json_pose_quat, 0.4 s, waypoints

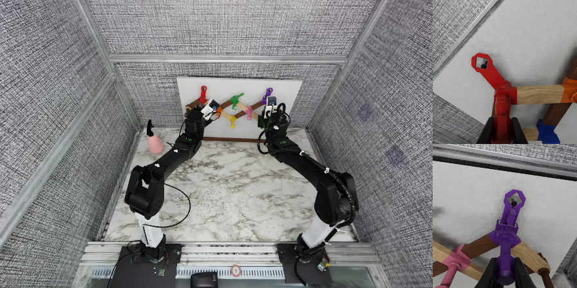R 532 -181 348, 100 -7 0, -7 -99 14, 19. L 549 129 347, 100 -6 1, -4 -73 -68, 19. Camera -124 59 886, 64 0 -77, 0 -100 0
{"right": {"position": [0.532, -0.181, 0.348], "rotation": [0.073, 0.707, 0.023, 0.703], "gripper": 0.019}, "left": {"position": [0.549, 0.129, 0.347], "rotation": [0.240, -0.649, 0.275, -0.668], "gripper": 0.019}}

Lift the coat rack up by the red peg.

{"right": {"position": [0.534, -0.179, 0.344], "rotation": [0.063, 0.709, 0.036, 0.702], "gripper": 0.000}, "left": {"position": [0.552, 0.128, 0.342], "rotation": [0.241, -0.650, 0.278, -0.665], "gripper": 0.006}}
